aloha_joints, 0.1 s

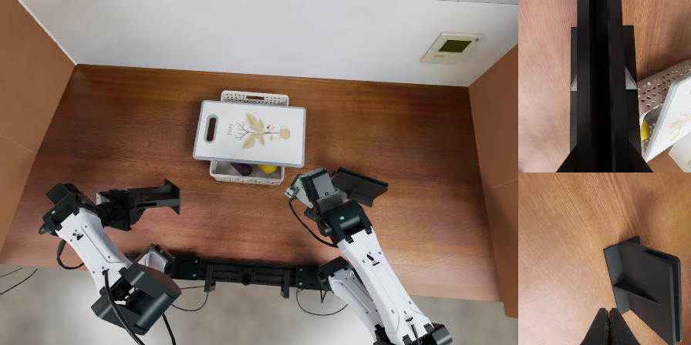R joints 28 57 52 -64 19 -36, 212 -198 189, 46 -13 -88, 76 -46 46, 4. L joints 53 60 48 -76 35 -31, 166 307 166, 46 -34 -82, 87 -1 49, 21. Camera 6 -33 945, 33 2 -94, 7 -100 0
[0.919, 1.055, 0.836, -1.334, 0.614, -0.541, 0.22, 0.482, 0.989, 0.911, -1.111, 0.336, -0.632, 0.04]

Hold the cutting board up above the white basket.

[0.966, 1.133, 0.853, -1.384, 0.698, -0.599, 0.00, 0.441, 1.093, 0.999, -1.154, 0.338, -0.682, 0.18]
